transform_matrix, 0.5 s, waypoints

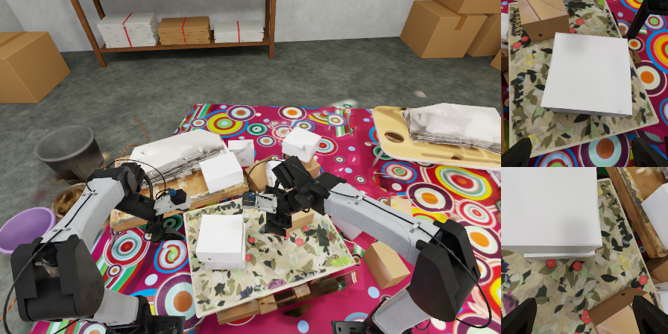R 266 -13 391, 17 56 -81, 98 -2 19, 88. L 237 217 396, 4 -71 -70, -100 -8 2, 91. Camera -128 1 1026, 68 3 -73, 3 -100 -2
right matrix: -0.090 0.982 0.168 0.266 0.828 -0.020 0.560 -0.013 0.553 0.189 -0.811 0.391; gripper: 0.088
left matrix: 0.076 -0.996 0.043 0.237 -0.700 -0.085 -0.709 0.217 0.710 0.024 -0.704 0.396; gripper: 0.091

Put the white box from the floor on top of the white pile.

right matrix: 0.125 0.977 0.171 0.310 0.876 -0.190 0.443 -0.077 0.466 0.094 -0.880 0.358; gripper: 0.092
left matrix: 0.294 -0.940 0.175 0.239 -0.702 -0.336 -0.627 0.240 0.648 0.061 -0.759 0.400; gripper: 0.092
